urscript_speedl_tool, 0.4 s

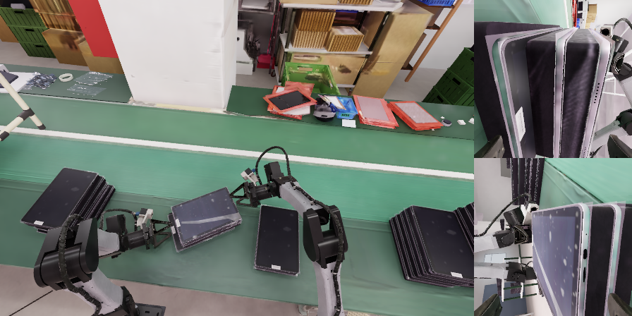R 21 765 450, -94 32 -10, 30 93 21, 91. L -238 828 345, 89 20 41, 20 -98 4, 87. Camera 890, 2 75 66, 100 -3 0

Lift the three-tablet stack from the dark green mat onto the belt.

speedl(in_tool([0.000, 0.001, 0.001, 0.00, -0.01, -0.01]), a=5) # right
rq_move(8) # right
speedl(in_tool([-0.001, 0.000, -0.001, 0.00, 0.00, 0.00]), a=5) # left
rq_move(14) # left
